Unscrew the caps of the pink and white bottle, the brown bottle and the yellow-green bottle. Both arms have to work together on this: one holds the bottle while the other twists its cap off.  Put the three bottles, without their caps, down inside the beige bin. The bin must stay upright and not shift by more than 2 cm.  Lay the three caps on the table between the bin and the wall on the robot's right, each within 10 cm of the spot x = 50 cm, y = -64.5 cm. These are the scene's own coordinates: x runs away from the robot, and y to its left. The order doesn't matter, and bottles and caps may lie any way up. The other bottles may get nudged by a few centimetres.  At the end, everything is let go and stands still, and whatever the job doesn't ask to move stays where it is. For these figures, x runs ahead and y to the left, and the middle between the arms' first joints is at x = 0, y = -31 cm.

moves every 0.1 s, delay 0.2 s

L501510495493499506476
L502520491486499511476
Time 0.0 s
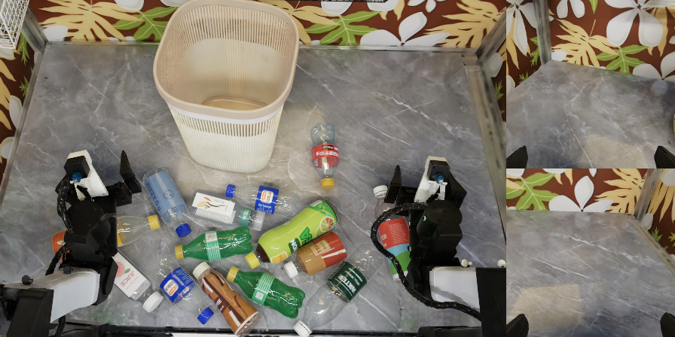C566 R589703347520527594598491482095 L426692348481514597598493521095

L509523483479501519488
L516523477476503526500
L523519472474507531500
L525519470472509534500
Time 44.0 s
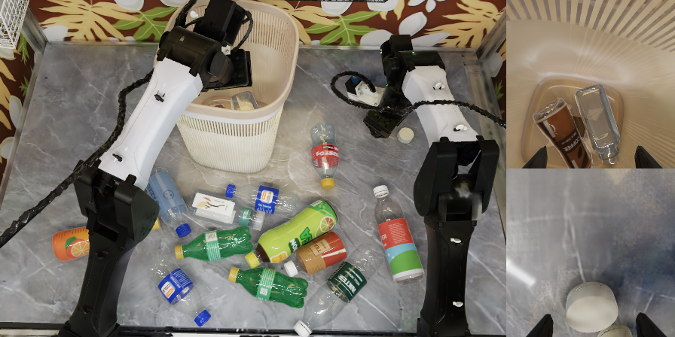C566 R578720383508599509567488574059 L490678388517585549598481498066

R499432480514500500500 L509424451515523505500
R499438482514500500500 L511437439512521510500
R499450488512500500500 L513445430511520514500
R499471496508500500500 L514456424509519517500
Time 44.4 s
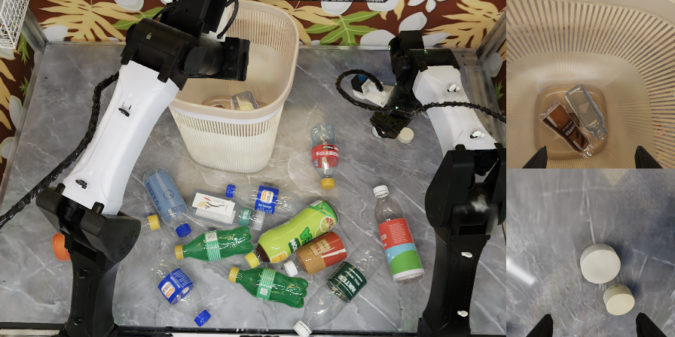C566 R579711378508599511566486573059 L491657380528578556596483476066

R499488499504500500500 L513466421508518519500
R499493500503500500500 L514485426504518520500
R498492501503500500500 L516502432500518521500
R498491501504500500500 L519523443495517520500
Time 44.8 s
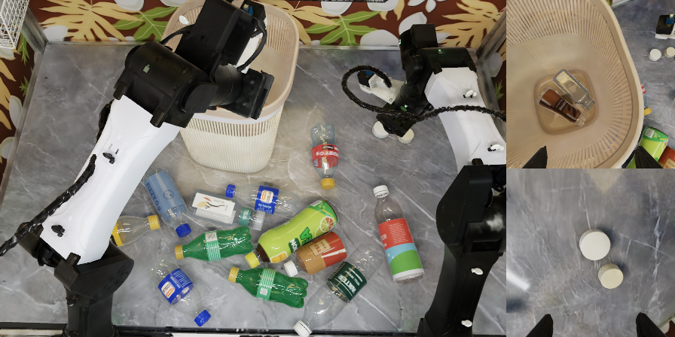C566 R579700375508598519566480572059 L499643357530577556589498454066

R498491501504500500500 L521538450491517520500
R499491501503500500500 L522553459486516519500
R498489502504500500500 L525561465484515518500
R498491502503500500500 L527573472480514517500
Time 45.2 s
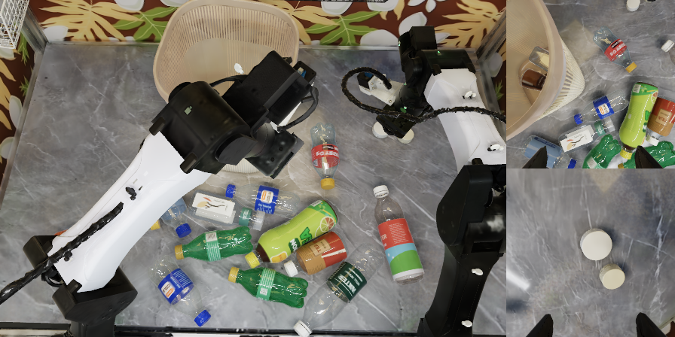C566 R579701374508598519566480572059 L509650334524587544574513434066

R498494501 L529580472478513515500
R498499500 L528580474477512512500
L527578474477511510500
L527571481481509507500
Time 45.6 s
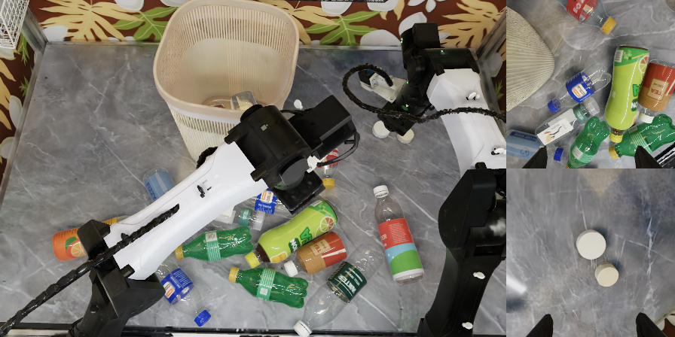C566 R579698375508597522566478571059 L517670327512596526563513424066

L525567486485507505500
R500502500 L514551488489505503500
L504536489492503503500
L500517491495502501500
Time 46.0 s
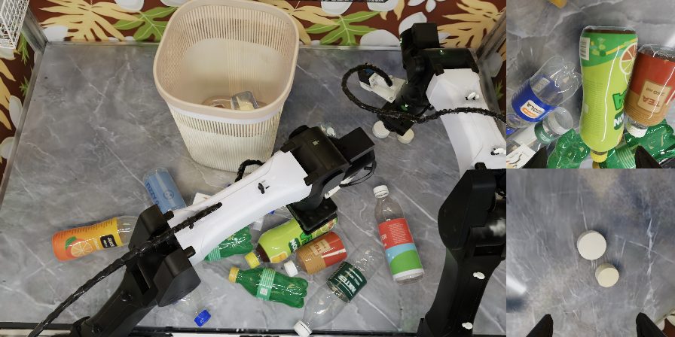C566 R579698375508597522566478571059 L524695322500600506556505417066

L501507494497502499500
L501504494497502499500
L500503494
L499502494
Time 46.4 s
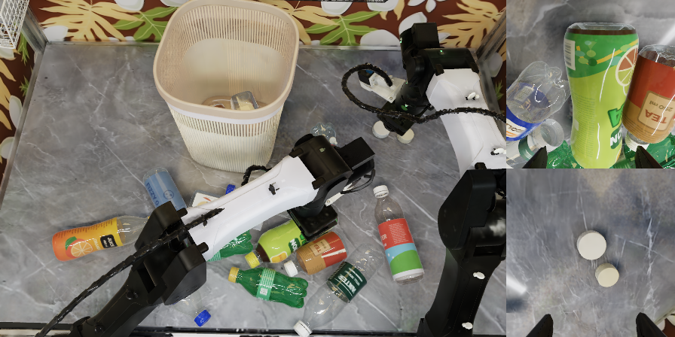C566 R579698375508597522566478571059 L525703320498600501554502416066

L499502494
L498502495
L499500496
L500499498
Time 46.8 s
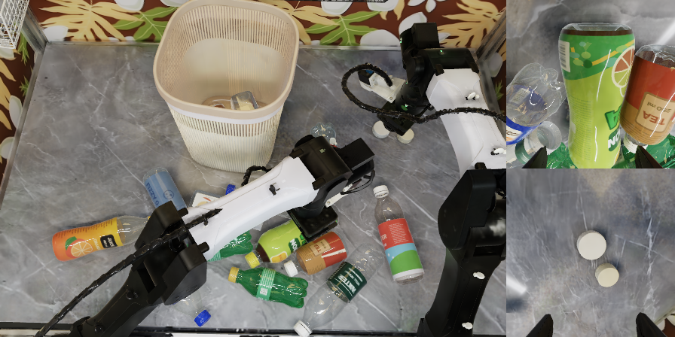C566 R579698375508597522566478571059 L525704320498600500554501416066

L500498499
L500498499
L500498499
L500497500
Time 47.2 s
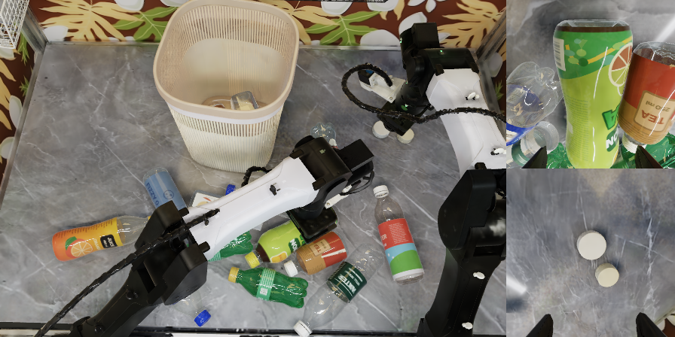C566 R579698375508597522566478571059 L525704319498600498553500415066

L500497500
L500497500
L500497500
L500497500
L503500503502500497500
L506502506504500495500
L503511505504500496500
L501517504503500496500
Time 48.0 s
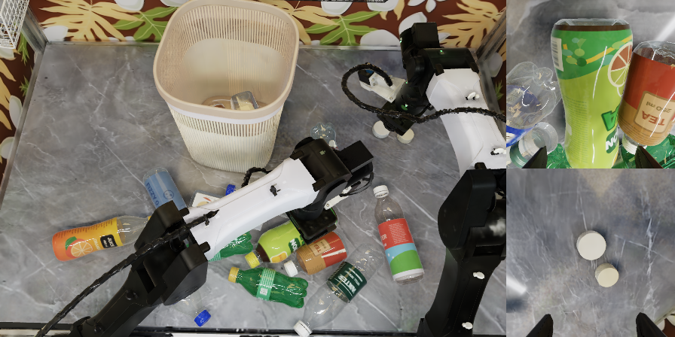C566 R579698375508597522566478571059 L525705319498600498553500415066

L499523503502500498500
L500525504
L502522505502499498500
L502519505
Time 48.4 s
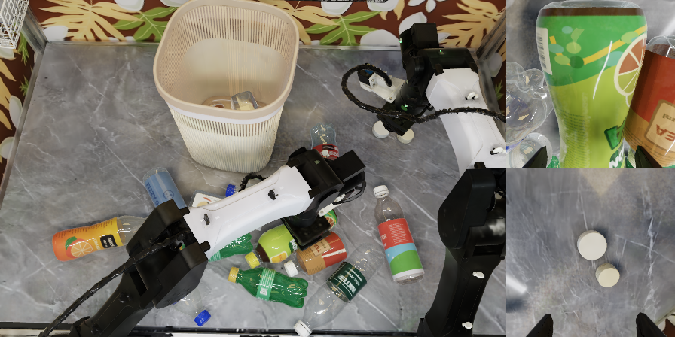C566 R579698375509597522566478571059 L523713317498600498553499415066

L503514506502499498500
L502513505
L502510505
L500511504501499500500
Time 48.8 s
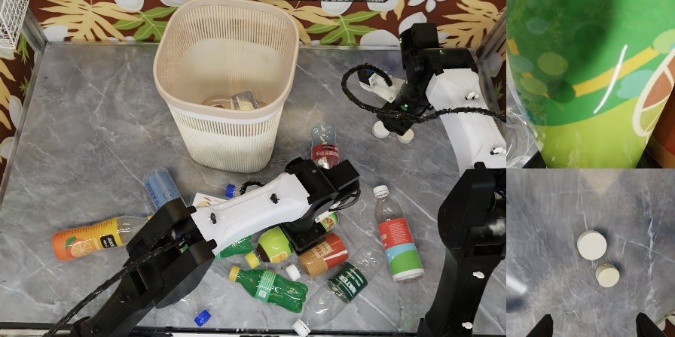C566 R579698375508597522566478571059 L523719317498600498553499415066

L499509504
L498508503500499501500
L498508502
L498507503
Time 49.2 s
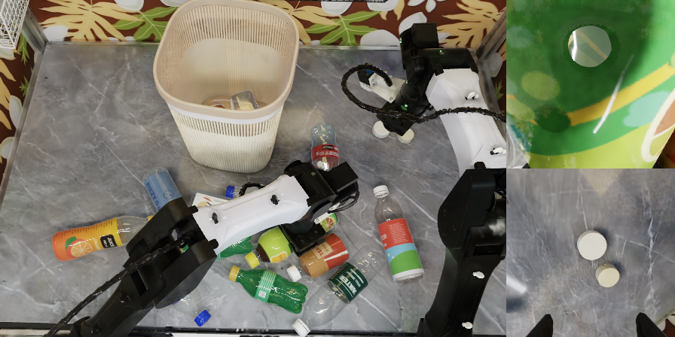C566 R579698375509597522566478571059 L523721317499600499552499415066

L498506503
L497506503
L497506502
L498506502
L498506502
L498506501
L498506501
L499506500
L499505500
L499503500
hold
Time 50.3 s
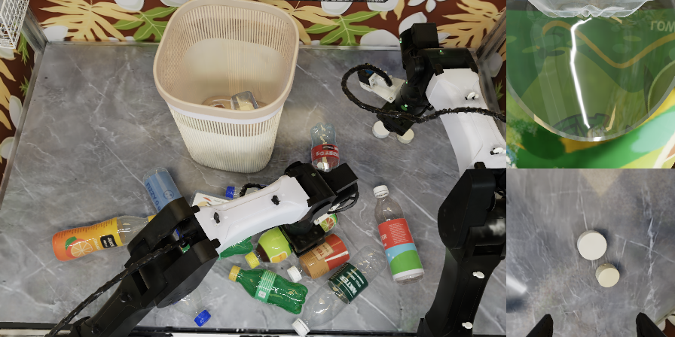C566 R579698375509597522566478571059 L523722317499600498552499415066

hold
hold
L500499500500500500460
L500499500500500500460
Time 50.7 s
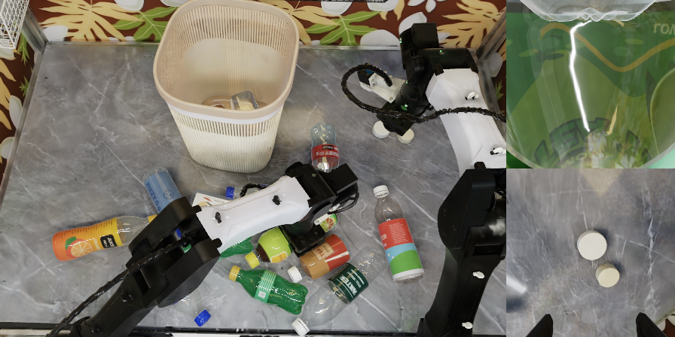C566 R579698375509597522566478571059 L523723317499600498552499415066

L500499500500500500460
L500499500500500500460
L500499500500500500460
hold
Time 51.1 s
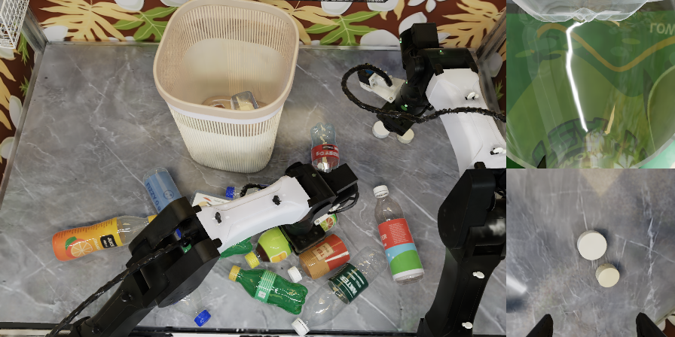C566 R579698375509597522566478571059 L523723317499600498552499415057

R493497500504506505527 L497490498500500502490
R486494500507512510527 L494480496499500503490
R474487490511520519514 L496467498501496501490
R463475481515525526500 L501456501503491498490
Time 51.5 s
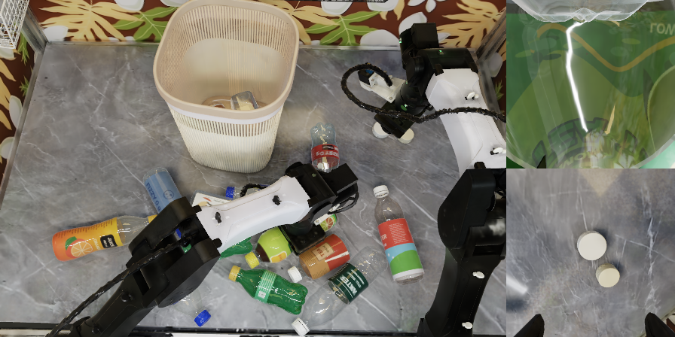C566 R578699375508597522568478570079 L523723317498600498553499415057

R453460470518529533500 L498443501508474493490
R447452466521532538500 L494429500511459488490
R444454462519532542500 L479420500512443484490
R443458460517531545500 L468421500512434481490
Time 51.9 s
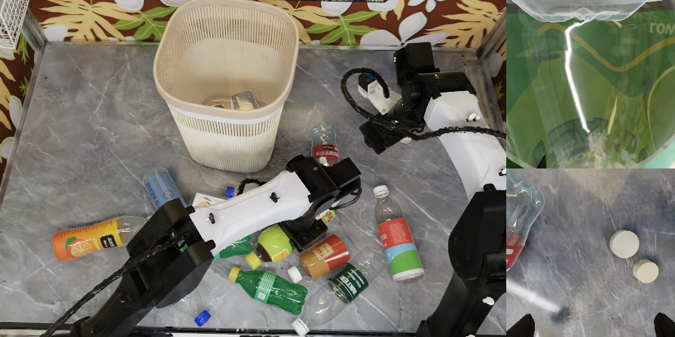C566 R569696365496596529586489550086 L522715317498600499564501423057

R442459461516529548500 L458434504508433480490
R443459461515527550500 L455445509506434479490
R444455461514523553500 L457455516504438478490
R445451462513521554500 L460459518504442478490
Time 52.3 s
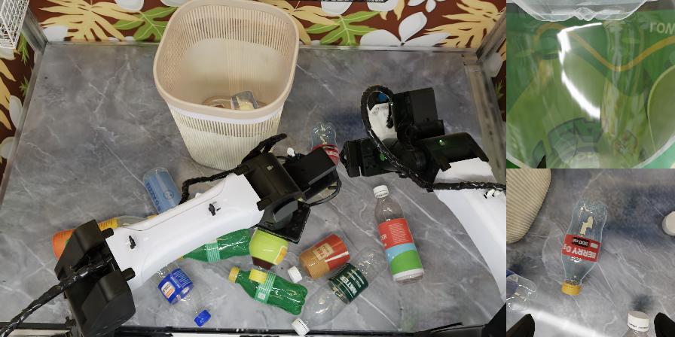C566 R552688347473585546596518523086 L511692315511599512595493471057

R447449462512517556500 L464461519503446476490
R448447461512514558500 L465461521502447474490
R452446461510511560500 L463461523502450473490
R456443462508508562500 L463462524502453473490
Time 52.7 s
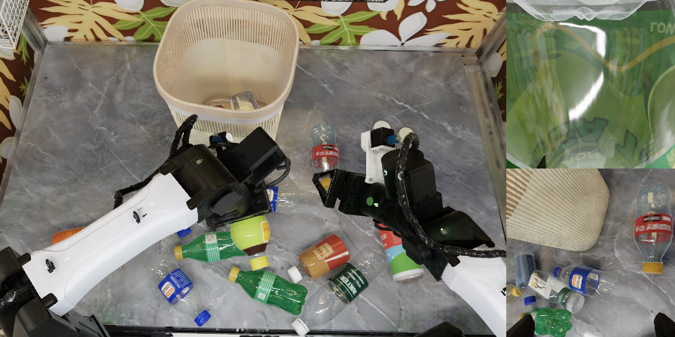C566 R538680331452565559584553510086 L498683319518596521595478522057

R462441464505506561500 L471468519503464478490
R467441464502503561500 L479475514503475482490
R471451471500501551500 L492483508503487488490
R476461478499499542500 L500488504503494492490
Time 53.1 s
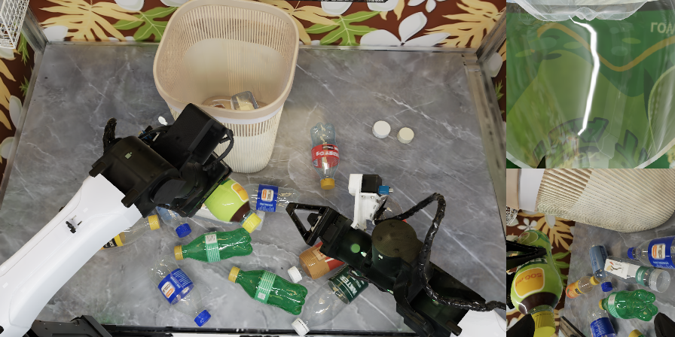C566 R520673312427530561544589509086 L483672327524591535563458565057

R483471492500501529500 L504490503503498494490
R488480501500502519500 L504490503504499495490
R496481504502503513500 L504490503504500495490
R501478503504503512500 L504490503504500495490
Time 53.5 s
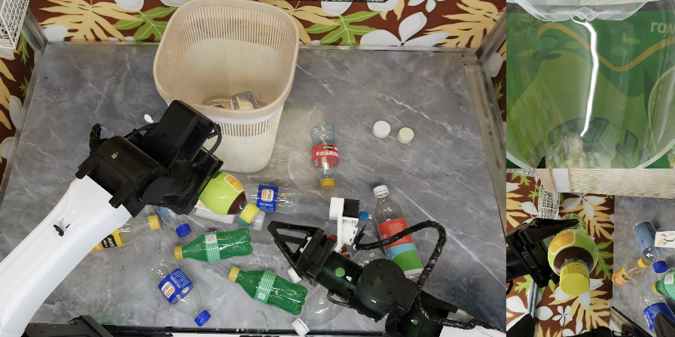C566 R510670304419511558516599503086 L481671328525590536556456570057

R503476501505502511500 L503491502504500496490
R503479501505502510500 L502493501503500497490
R503481500505501508500 L501496501
R503483500505501508500
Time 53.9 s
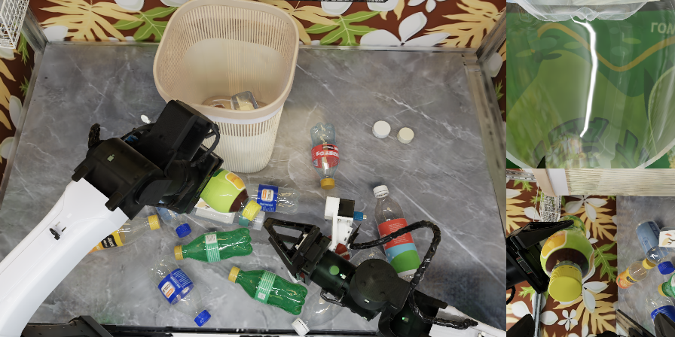C566 R508670305420510559513599502086 L482670328528588538554453570057

R503485500505501507500
R503488500504501505500
R502490499503500504500
R501493499502500502500
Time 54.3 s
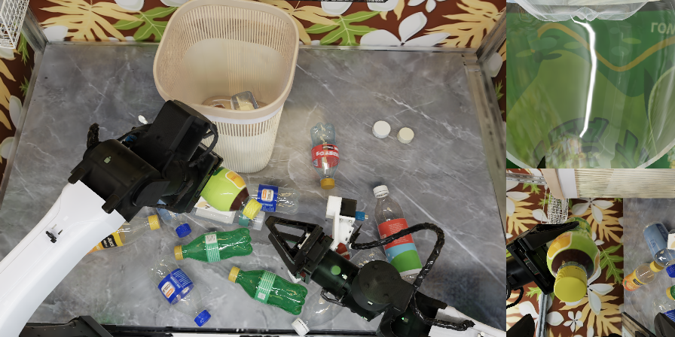C566 R509668305420505560509600504086 L482669329529587540553451569057

R500497499
hold
R500502500
hold
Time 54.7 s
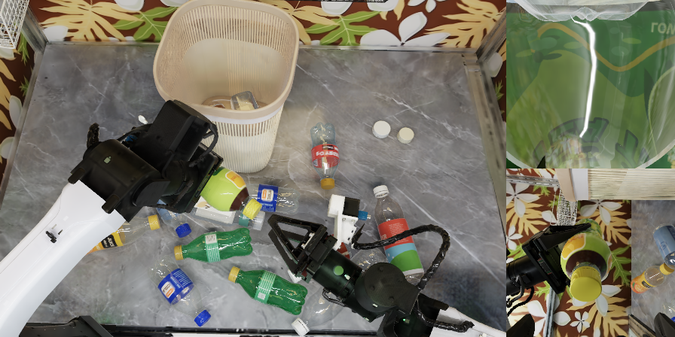C566 R509665305420501560505600506086 L482669329529587540553451569057

R500502500
R500502500
R500502500
R500502500
R500502500
R500503500
R495497503501499501500
R490491505502498503500
R484491511502499503500
